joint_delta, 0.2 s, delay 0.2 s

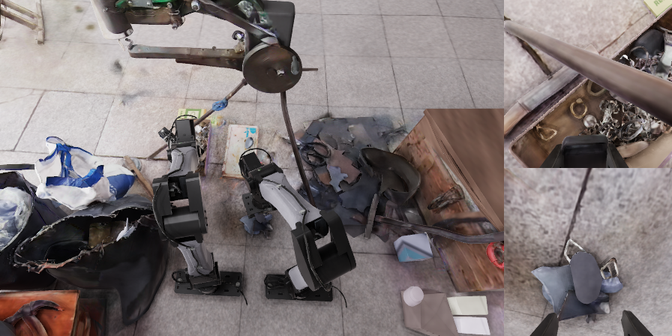R joints 28 87 57 -58 1 9, 222 -10 72, 2 1 -100, 35 -94 0, 54. L joints 12 102 64 -23 -10 -37, 404 262 65, 42 29 -86, 75 -64 15, 35. Camera -96 10 965, 46 1 -89, 5 -100 1

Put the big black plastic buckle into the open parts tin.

R509512483512501510499 L503519478555511502513
